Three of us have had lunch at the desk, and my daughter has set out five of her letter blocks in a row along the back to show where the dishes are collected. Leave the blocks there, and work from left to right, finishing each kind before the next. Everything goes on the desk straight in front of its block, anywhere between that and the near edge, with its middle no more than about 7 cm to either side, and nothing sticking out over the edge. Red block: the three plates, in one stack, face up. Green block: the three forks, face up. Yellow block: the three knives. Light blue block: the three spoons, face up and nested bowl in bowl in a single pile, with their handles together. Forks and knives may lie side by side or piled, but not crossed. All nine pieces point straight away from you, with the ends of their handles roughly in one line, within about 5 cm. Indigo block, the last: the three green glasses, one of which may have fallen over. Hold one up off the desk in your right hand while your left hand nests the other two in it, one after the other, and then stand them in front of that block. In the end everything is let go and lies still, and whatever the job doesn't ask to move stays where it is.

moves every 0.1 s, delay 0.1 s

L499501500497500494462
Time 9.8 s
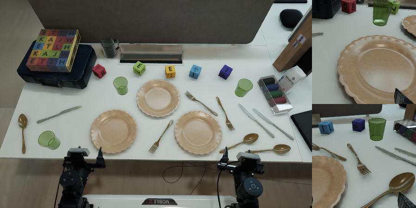C562 R585709310512520597599505487088 L431717313505532595600494497088

L498501500493500488462
L498500501487500477475
L498499501484500470494
L498501500480499464500
L499502499477498461500
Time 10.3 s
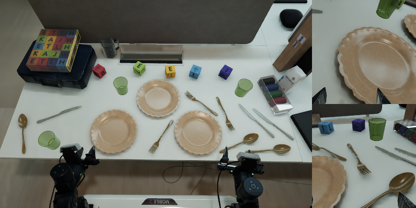C562 R585709310512520597599505487088 L428719313512547587594466505051

L499502499474496461500
L499501499473495462500
L499501498474494465500
L500502497475494468500
L502501496480495476500
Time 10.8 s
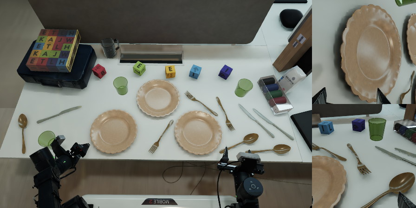C562 R585709310512520597599505487088 L425719313537566566560429537051

L503500497485497482500
L503498498492498489500
L503498498497499494500
L503497499500500497500
L503497500
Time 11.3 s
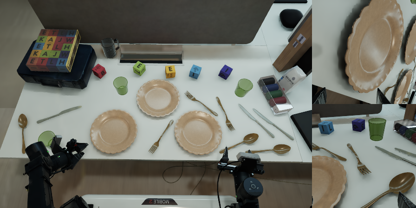C562 R585709310512520597599505487088 L425720312546569556544427552051

L503497500
L503497500
L502498499
L501498500
L501499500
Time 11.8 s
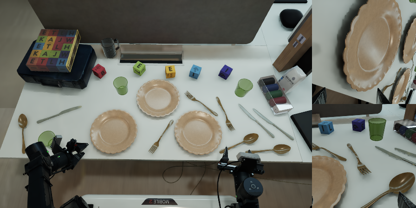C562 R585709310512520597599505487088 L425719312548568556543426552051

hold
hold
L508505505
L516510510
L516526514
L512538515
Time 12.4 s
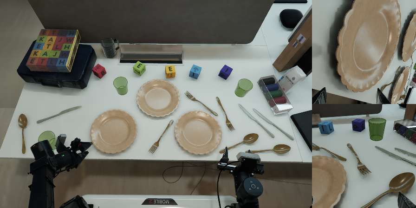C562 R585709310512520597599505487088 L430722314550567555543425551051

L510535518
L510523523502498502500
L509510523503498502500
L509505520502498502500
L504504511499498502500
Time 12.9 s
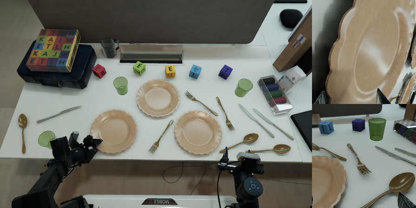C562 R585709310512520597599505487088 L437733322550566556543425550050

L498504505499497502500
L496504501499497502500
L496504500499498502500
L496504500499499503500
L496504500499499503500
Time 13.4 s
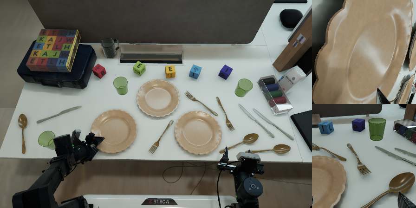C562 R585709310512520597599505487088 L438733324550566556542425551050

L496504500499499503500
L497503500
L497503500
L497503499
L497503499
L497503499
L497503499
L497503499
L498503499
L498503499
L498503499
L497498499502499498460
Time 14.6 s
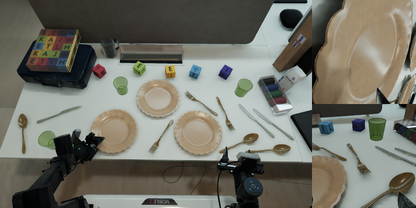C562 R585709310512520597599505487088 L438733324550566556543425550050

L496493499505498496460
L501477499513501488464
L505462501521503482484
L497456498520500483491
L489456495516495485495
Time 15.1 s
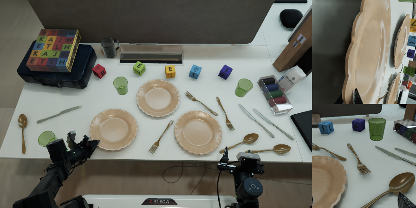C562 R585709310512520597599505487088 L435728323553553566534415541005

L479465498513488489500
L473476501510484492500
L473494503504484496500
L477505505500486499497
L490510504497494500497
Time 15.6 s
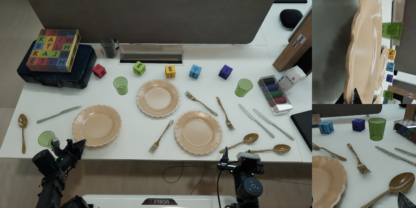C562 R585709310512520597599505487088 L422723322534545583516411542004

L499509504497500501497
L504499504501504500497
L505497502501503500497
L505496500
L504496500501502498497
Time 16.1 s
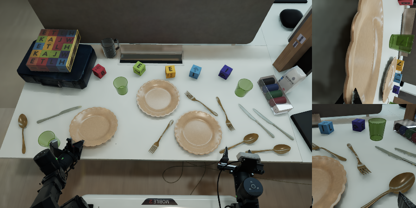C562 R585709310512520597599505487088 L419727323528550582517414547004

L504497500501502497497
L505497500501502497497
L505497500502502498497
L505497500501502498497
L504497500501502498497
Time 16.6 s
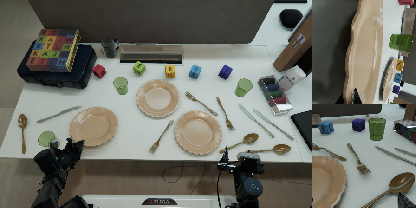C562 R585709310512520597599505487088 L419727323528550582517414548004

L503497500
L501497501
L500498501
L500498501
L500498501
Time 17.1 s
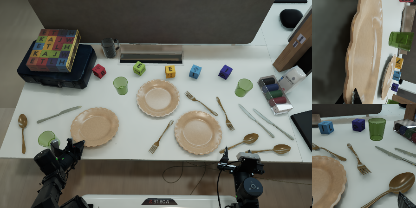C562 R585709310512520597599505487088 L420727323530550581516413547004

L500498501
L500498501
L500498501
L500498501
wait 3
R499501502495498505462 L500505502495500503540
R498503504491496511462 L501510503489500505540
R493503509484493521474 L498517501482499507535
R490505511478490527493 L497523497478497508515
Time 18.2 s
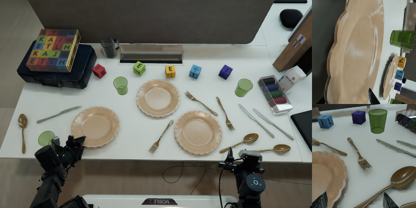C562 R585711311508530595599512488053 L421727324531555578520416551039

R488506513473489533500 L494519488483497506500
R486508512471488536500 L492514480490498504500
R485509511469489537500 L491498477494498503500
R485509509468489536500 L493484478496499502500
R485507507470491534500 L510476492497502500500
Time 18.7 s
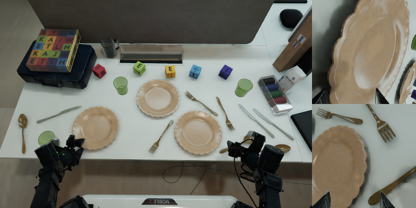C562 R583715318471564571582555484050 L418728320525568569524426563048

R486506505471491532500 L527477505496505500500
R488503502478493525500 L544488520495506500500
R490501500484495518500 L550498530495505500500
R492498498492497510500 L552503536497504500500
R494497498497498506500 L550500540499503501500
